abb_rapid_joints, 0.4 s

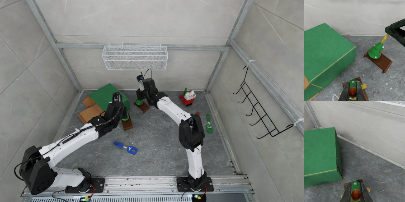R joints 32 118 106 -16 -1 1, 515 22 232, 73 48 -49, 54 -84 -2, 11. L joints -38 79 61 -16 -32 -21, 371 125 237, 88 -3 -47, -2 -100 3, 11. Camera -124 -42 876, 65 -2 -76, -1 -100 2
T_ROB_R: MoveAbsJ [32.0,118.2,105.7,-16.4,-0.8,0.7], vmax, fine, tool0;
T_ROB_R: g_MoveTo 11.2;
T_ROB_L: MoveAbsJ [-38.3,78.7,61.2,-15.7,-31.7,-20.9], vmax, fine, tool0;
T_ROB_L: g_MoveTo 11.1;

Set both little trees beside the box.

T_ROB_R: MoveAbsJ [31.8,118.8,102.3,-15.6,-1.1,0.9], vmax, fine, tool0;
T_ROB_R: g_MoveTo 0.0;
T_ROB_L: MoveAbsJ [-38.2,79.9,57.9,-16.3,-30.6,-20.8], vmax, fine, tool0;
T_ROB_L: g_MoveTo 0.0;
